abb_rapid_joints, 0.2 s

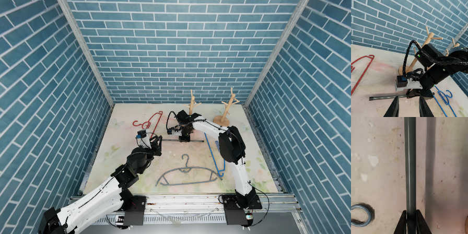R joints 37 127 104 -56 -12 -49, 359 6 58, 2 26 -97, 100 -5 1, 11. L joints -44 40 25 7 -21 -29, 257 137 259, 91 -40 -14, -30 -85 44, 26. Camera -124 65 892, 63 -2 -77, -2 -100 2
T_ROB_R: MoveAbsJ [37.2,127.4,104.4,-56.0,-11.5,-49.3], vmax, fine, tool0;
T_ROB_R: g_MoveTo 10.9;
T_ROB_L: MoveAbsJ [-44.2,40.4,25.3,7.1,-20.6,-29.3], vmax, fine, tool0;
T_ROB_L: g_MoveTo 26.0;

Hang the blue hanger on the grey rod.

T_ROB_R: MoveAbsJ [37.2,120.1,100.1,-54.8,-7.6,-51.2], vmax, fine, tool0;
T_ROB_R: g_MoveTo 0.0;
T_ROB_L: MoveAbsJ [-46.1,42.7,26.0,7.5,-22.9,-30.1], vmax, fine, tool0;
T_ROB_L: g_MoveTo 25.6;
